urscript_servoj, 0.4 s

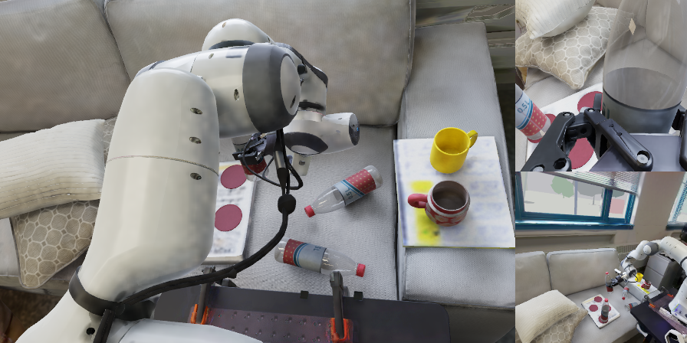R joints 1 74 -6 -87 91 111 42, 596 166 183, 15 90 -40, 90 -30 -33, 67. Camera 0 -212 1069, 48 30 -82, 15 -95 -26
servoj([0.0190, 1.2890, -0.1099, -1.5159, 1.5888, 1.9297, 0.7323])
rq_move(54)

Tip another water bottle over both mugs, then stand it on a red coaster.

servoj([0.1354, 1.3974, 0.0657, -1.5199, 1.8664, 1.9977, 0.3053])
rq_move(176)
